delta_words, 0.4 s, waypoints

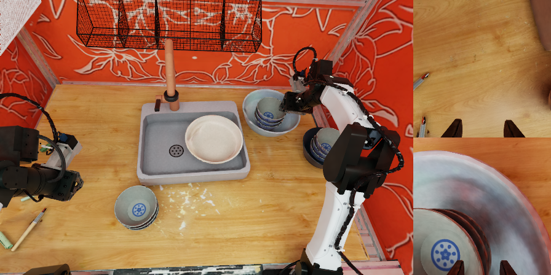R 338 616 561, -17 87 45, 98 18 3, 32. L -314 571 228, 9 92 37, 98 0 -21, 38. Camera 717, 5 83 56, 100 -7 0

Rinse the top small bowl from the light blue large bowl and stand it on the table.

R close 32 L right 0 tipaway 0 open 1
